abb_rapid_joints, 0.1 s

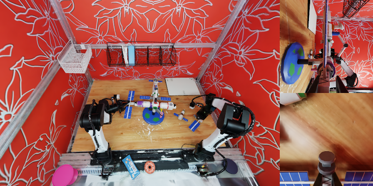R joints -22 98 59 -50 -5 -62, 271 -397 32, 5 8 -100, 63 -78 -3, 16. L joints 4 108 30 76 71 -90, 349 164 149, 38 -92 1, 2 1 100, 27. Camera -148 96 863, 64 -2 -77, -3 -100 1
T_ROB_R: MoveAbsJ [-21.6,98.0,59.1,-50.5,-4.6,-61.7], vmax, fine, tool0;
T_ROB_R: g_MoveTo 15.5;
T_ROB_L: MoveAbsJ [3.8,107.6,30.2,76.2,70.5,-90.3], vmax, fine, tool0;
T_ROB_L: g_MoveTo 27.1;

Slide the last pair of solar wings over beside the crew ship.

T_ROB_R: MoveAbsJ [-19.3,90.7,52.2,-48.1,-3.7,-49.8], vmax, fine, tool0;
T_ROB_R: g_MoveTo 0.0;
T_ROB_L: MoveAbsJ [7.0,107.0,28.7,75.9,73.3,-89.8], vmax, fine, tool0;
